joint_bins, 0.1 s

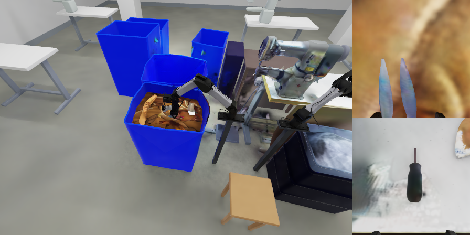R joints -63 123 103 -49 -35 -57, 313 -623 109, 64 0 -77, 0 -100 0, 59. L joints 87 144 102 -44 0 -11, 25 700 -94, 0 6 -100, 99 12 0, 49. Camera -918 494 951, 65 13 -74, 19 -98 -1

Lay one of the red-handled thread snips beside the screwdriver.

128 128 128 128 128 128 164 128 128 128 128 128 128 103
